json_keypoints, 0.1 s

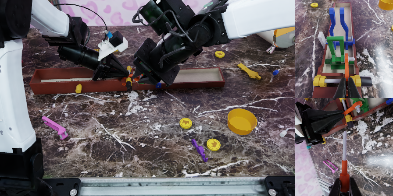R 239 74 144, 30 56 -77, -29 -71 -64, 12. L 359 124 55, 2 -85 -52, -100 -3 1, 5. Camera -219 45 540, 70 1 -72, 0 -100 -2
{"right": {"points": [202.3, 6.0, 236.1, 243.3, 85.0, 154.0, 233.9, 62.1, 133.5]}, "left": {"points": [356.0, 226.3, 118.0, 346.1, 123.6, 55.4, 371.4, 124.4, 55.2]}}

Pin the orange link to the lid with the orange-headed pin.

{"right": {"points": [197.4, 34.0, 208.5, 247.5, 103.6, 123.5, 244.3, 82.9, 108.6]}, "left": {"points": [356.0, 226.3, 118.0, 348.7, 123.7, 55.3, 368.7, 124.3, 55.2]}}
